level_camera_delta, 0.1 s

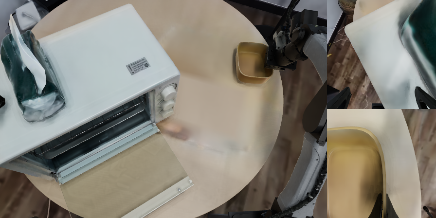R 391 691 478, -7 95 30, 98 11 -13, 5. L -368 424 196, -3 89 45, 100 0 6, 93. Camera 730, 2 92 40, 100 -2 0

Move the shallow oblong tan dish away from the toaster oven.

R502485511513485500495
